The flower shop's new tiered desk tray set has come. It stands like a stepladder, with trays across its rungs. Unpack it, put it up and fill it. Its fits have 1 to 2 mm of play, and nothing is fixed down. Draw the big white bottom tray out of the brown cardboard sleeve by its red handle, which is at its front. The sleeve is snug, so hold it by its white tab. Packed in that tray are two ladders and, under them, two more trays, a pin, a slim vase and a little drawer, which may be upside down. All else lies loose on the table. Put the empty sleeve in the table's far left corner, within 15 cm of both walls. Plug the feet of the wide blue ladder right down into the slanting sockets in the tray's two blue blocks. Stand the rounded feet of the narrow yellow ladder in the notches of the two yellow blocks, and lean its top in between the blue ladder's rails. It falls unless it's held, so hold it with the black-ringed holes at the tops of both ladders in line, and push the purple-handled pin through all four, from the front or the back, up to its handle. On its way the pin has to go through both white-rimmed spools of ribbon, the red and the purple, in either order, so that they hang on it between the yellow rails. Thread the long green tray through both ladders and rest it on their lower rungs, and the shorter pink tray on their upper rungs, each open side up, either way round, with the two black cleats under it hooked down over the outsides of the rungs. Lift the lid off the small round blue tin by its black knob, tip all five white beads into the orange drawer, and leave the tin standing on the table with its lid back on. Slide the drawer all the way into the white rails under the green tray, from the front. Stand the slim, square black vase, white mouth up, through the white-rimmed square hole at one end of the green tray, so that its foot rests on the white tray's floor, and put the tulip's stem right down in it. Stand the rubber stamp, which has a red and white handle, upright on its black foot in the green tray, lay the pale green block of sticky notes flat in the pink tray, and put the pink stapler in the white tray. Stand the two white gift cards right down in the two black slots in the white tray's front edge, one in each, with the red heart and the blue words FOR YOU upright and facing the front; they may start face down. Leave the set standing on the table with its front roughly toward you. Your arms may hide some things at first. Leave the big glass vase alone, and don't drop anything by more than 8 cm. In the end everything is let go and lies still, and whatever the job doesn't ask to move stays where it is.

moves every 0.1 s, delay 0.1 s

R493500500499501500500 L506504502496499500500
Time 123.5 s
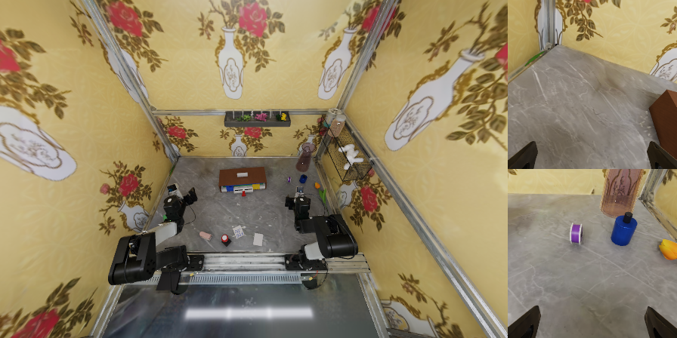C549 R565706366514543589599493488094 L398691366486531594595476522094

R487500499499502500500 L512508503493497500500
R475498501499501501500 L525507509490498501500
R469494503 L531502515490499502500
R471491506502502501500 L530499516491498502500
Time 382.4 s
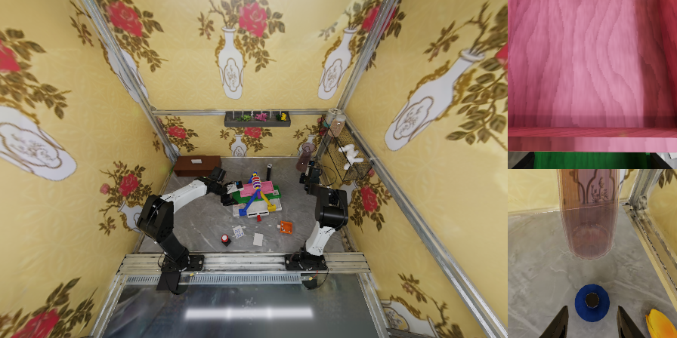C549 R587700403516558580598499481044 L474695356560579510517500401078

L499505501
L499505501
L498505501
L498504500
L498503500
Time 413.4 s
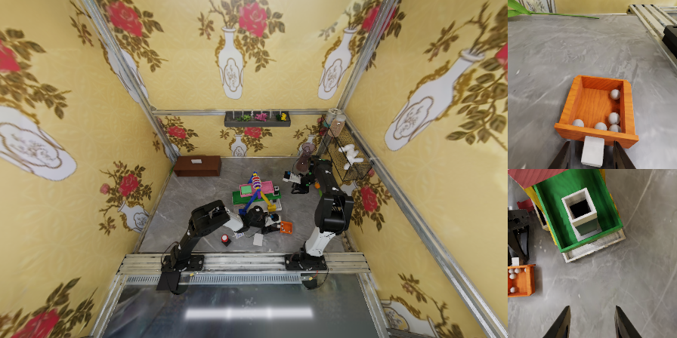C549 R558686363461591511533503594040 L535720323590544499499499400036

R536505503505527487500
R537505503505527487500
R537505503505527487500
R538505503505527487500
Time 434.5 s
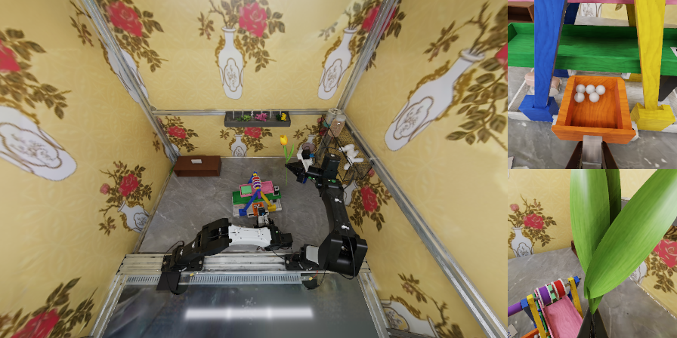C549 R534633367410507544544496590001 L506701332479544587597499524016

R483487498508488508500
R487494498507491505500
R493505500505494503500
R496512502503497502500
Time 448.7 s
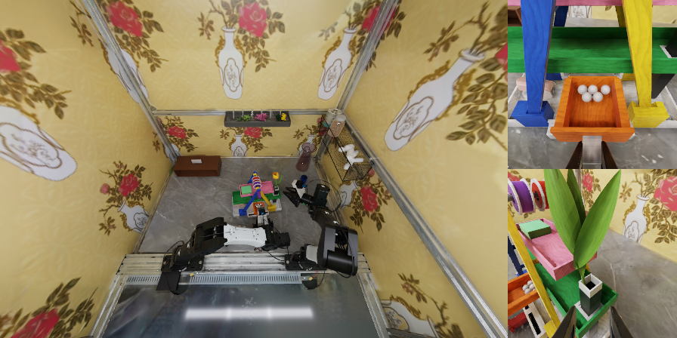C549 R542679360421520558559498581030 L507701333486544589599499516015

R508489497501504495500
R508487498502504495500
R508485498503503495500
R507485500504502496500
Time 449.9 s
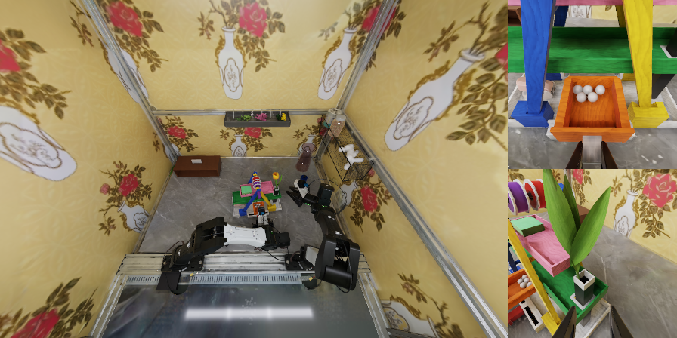C549 R545675359426525562563494578030 L507701333486544589599499516015

hold
hold
hold
hold
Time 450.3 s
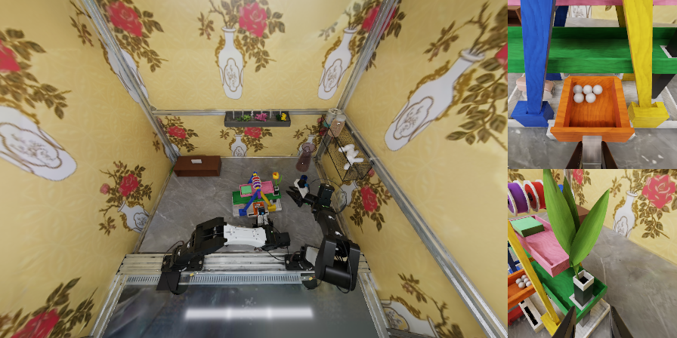C549 R546675359426524562563494577030 L507701333486544589599499516015

hold
hold
hold
hold
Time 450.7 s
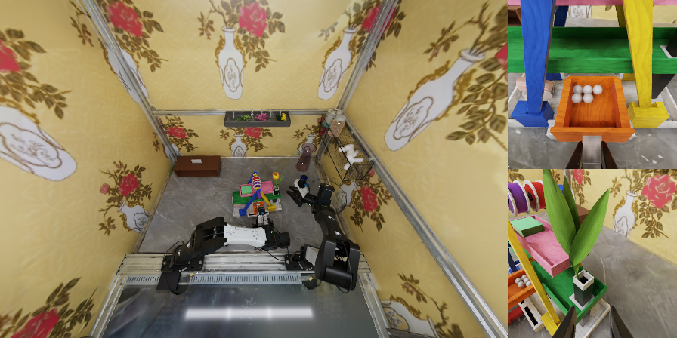C549 R546675359426525562563494577030 L507701333486544589599499516015

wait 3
L500500502
L500500503
L500500505
L500499505
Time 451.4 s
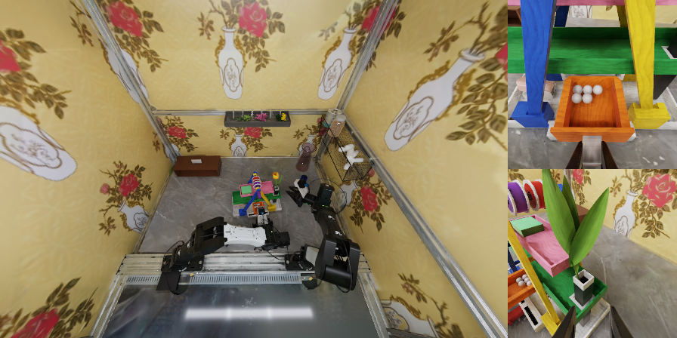C549 R545675359426525562563494578030 L506701334485544589599499517015

L500499505
L500499504
L501499503
L501500502
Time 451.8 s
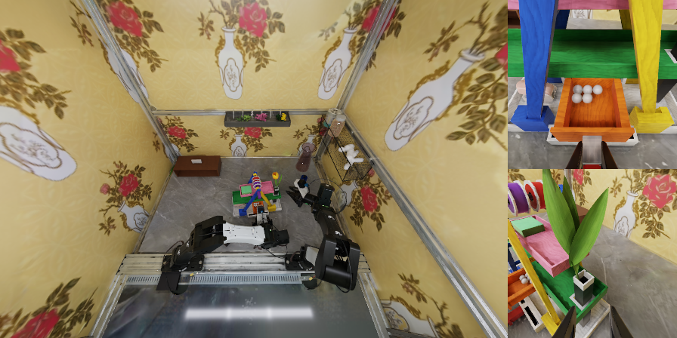C549 R545675359425524562563494578030 L506701335485544589599499517015

hold
hold
hold
hold
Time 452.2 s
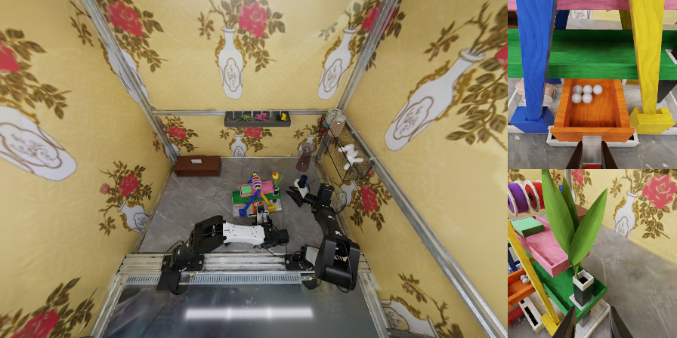C549 R545675359425524562563494578030 L506701335485544589599499517015

hold
hold
hold
hold
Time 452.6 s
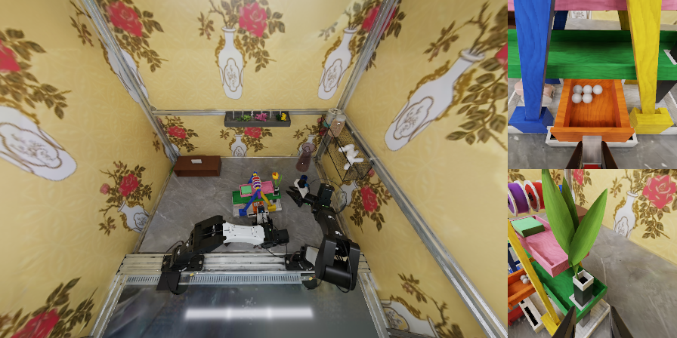C549 R545675359425524562563494578030 L506701335486544589599499516015

hold
L501500503501500500490
L501500506
L501500506
L500500507501501500490
L500500507
L501499506
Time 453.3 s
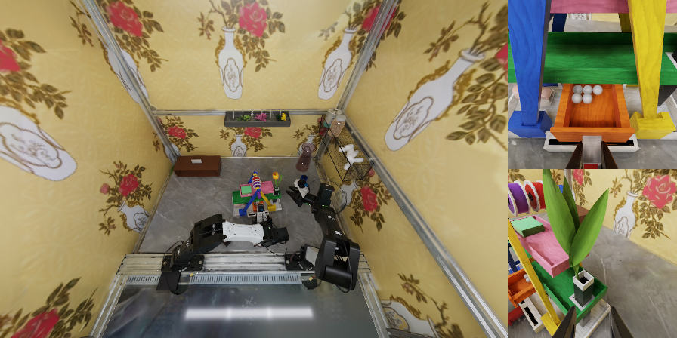C549 R545675359425524562563494578030 L505701337486543589599499516015

L502499508
L501500508
L501500506
L501500507
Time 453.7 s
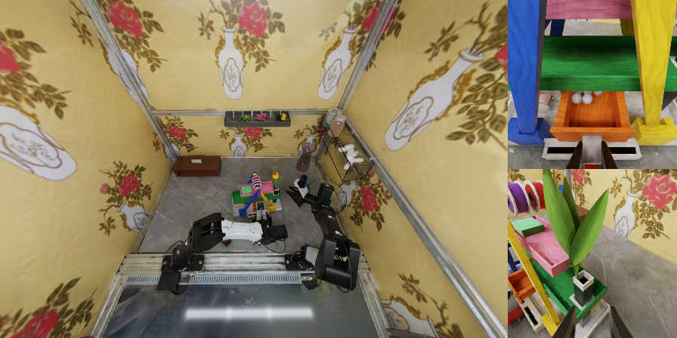C549 R545675359425524562563494578030 L505701340486543589599499516015

L501500507501501499490
L501500506
L500499507
L500500507
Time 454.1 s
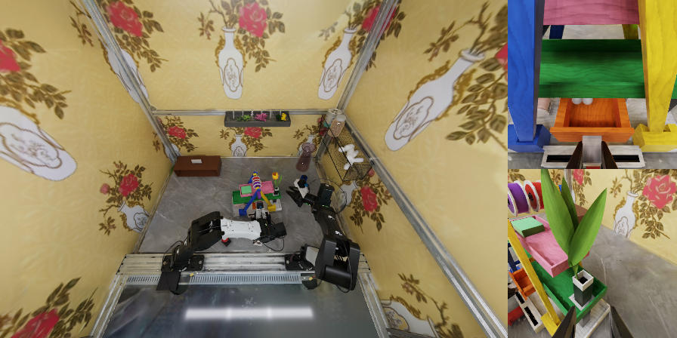C549 R545675359425524562563494578030 L504701342486542590599499516015

L500500506
L501500504
L502500502
L502500500
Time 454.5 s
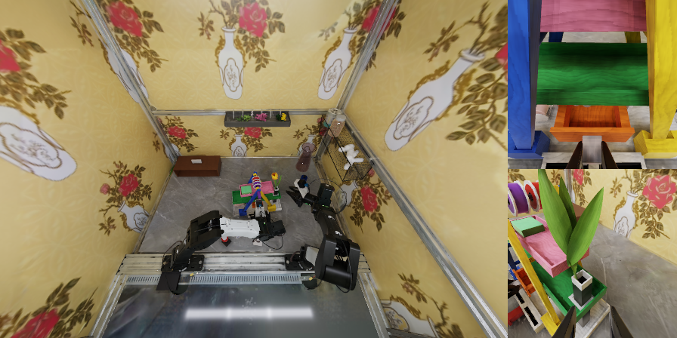C549 R545675359425524562563494578030 L504701343486542590599499515015

L502500499
hold
hold
hold
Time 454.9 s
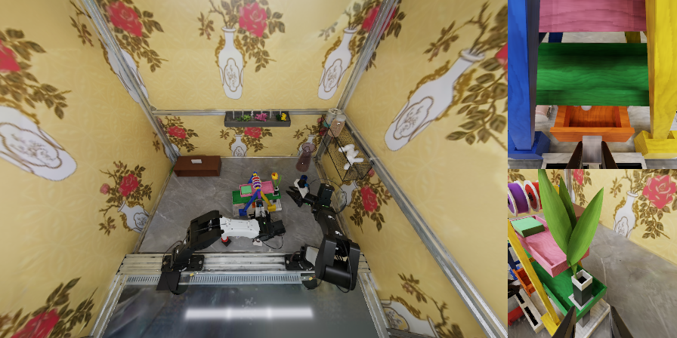C549 R545675359425524562563494578030 L504701343486542590599499515015

hold
hold
hold
hold
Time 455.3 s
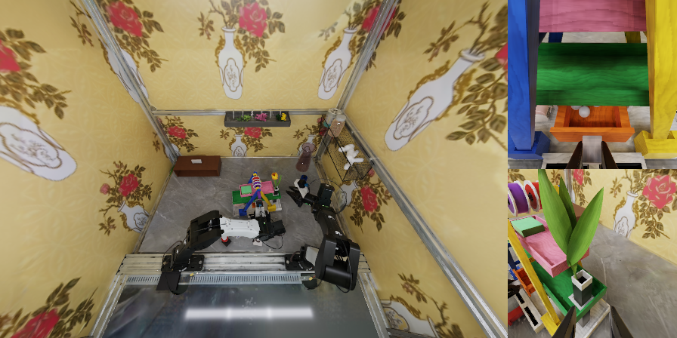C549 R545675359425524562563494578030 L504701343486542590599499515015

hold
hold
hold
hold
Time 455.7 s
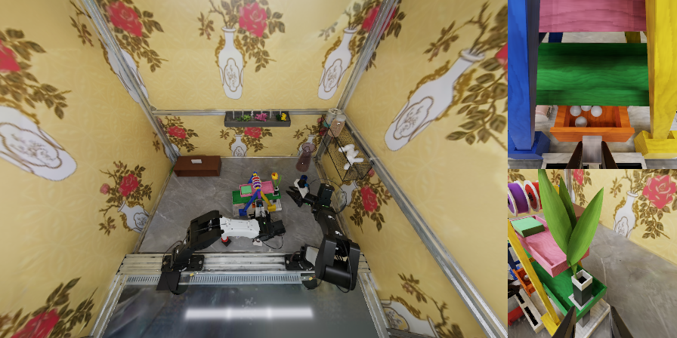C549 R545675359425524562563494578030 L504701343486542590599499515015

hold
hold
hold
hold
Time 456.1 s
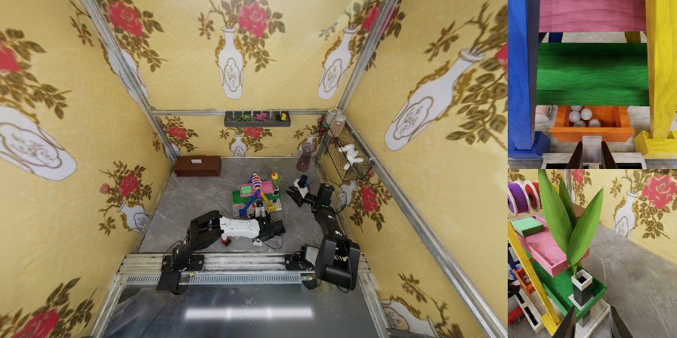C549 R545675359425524562563494578030 L504701343486542590599499515015

hold
hold
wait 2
L500500500500500500514
L501500500500500500512
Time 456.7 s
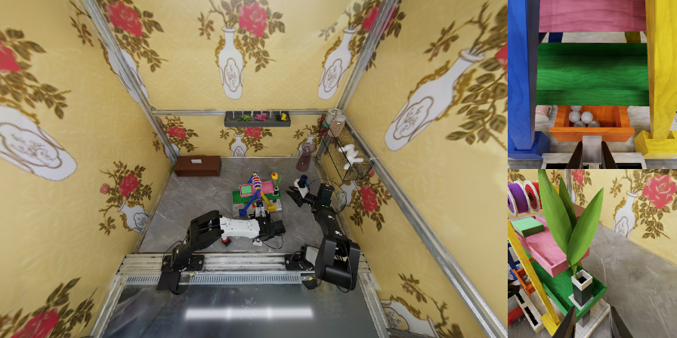C549 R545675359425524562563494578030 L504701343486542590599499515022

L501500500500500500511
hold
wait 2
L503498501505500499500
L505497501510500499500
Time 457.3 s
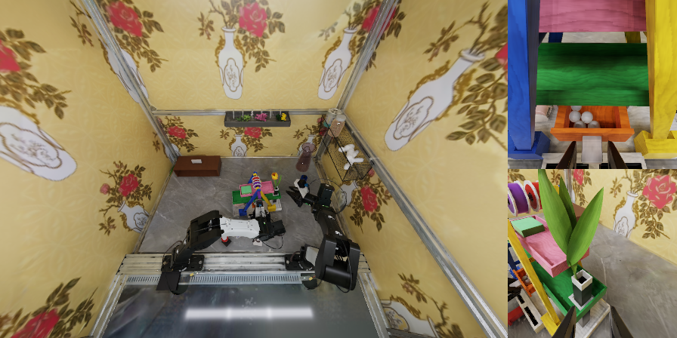C549 R545675359425524562563494578030 L504701344486542590599499515027

L504499501514500500500
L501505500516499503500
L499511499514500506500
L498515500512500508500
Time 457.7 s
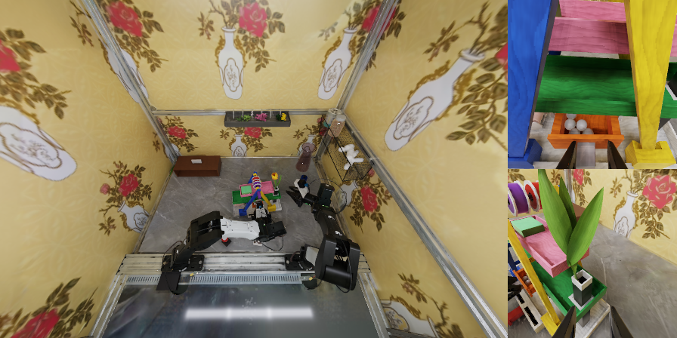C549 R545675359425524562563494578030 L506698344487530595599493515027

L496516506508500507500
L496513510505499506500
L496511509503499505500
L496511510502499505500
